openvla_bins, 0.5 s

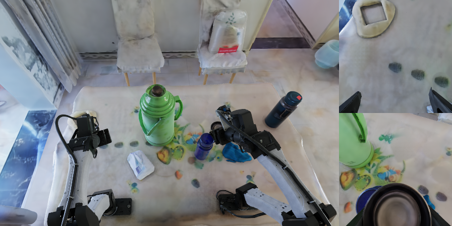R 215 75 832, -29 -8 95, 91 -34 25, 70. L -341 120 882, -22 4 98, 93 -29 22, 91. Camera 970, 1 -55 -84

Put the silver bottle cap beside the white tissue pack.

29 173 118 129 104 89 127 127 128 128 128 127 127 255
